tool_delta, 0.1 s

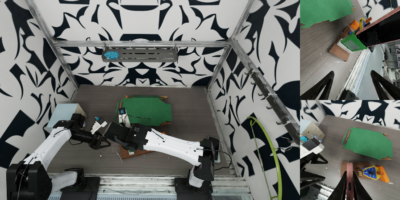R -112 639 326, -21 71 67, 96 2 29, 12. L -232 753 301, 79 61 0, 50 -64 -58, 90. Camera 914, 1 78 62, 100 -1 0

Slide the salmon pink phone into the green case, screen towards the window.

R484500517499500500488 L500500500500500500501
